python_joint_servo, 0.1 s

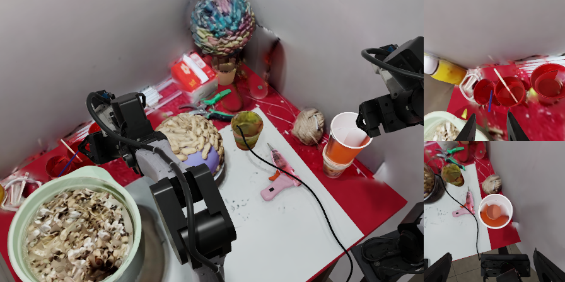R joints 26 63 92 -93 12 24, 187 -177 321, 47 1 -88, -1 -100 -1, 92. L joints 5 99 61 -4 -33 10, 439 363 144, 57 60 -56, 36 -79 -49, 32. Camera -227 327 1138, 49 -19 -85, -36 -93 0
right.servo_j([0.448, 1.108, 1.611, -1.629, 0.206, 0.419])
right.gripper.move(0.092)
left.servo_j([0.088, 1.724, 1.058, -0.077, -0.578, 0.170])
left.gripper.move(0.032)

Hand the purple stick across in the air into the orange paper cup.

left.servo_j([0.115, 1.754, 1.064, -0.055, -0.546, 0.174])
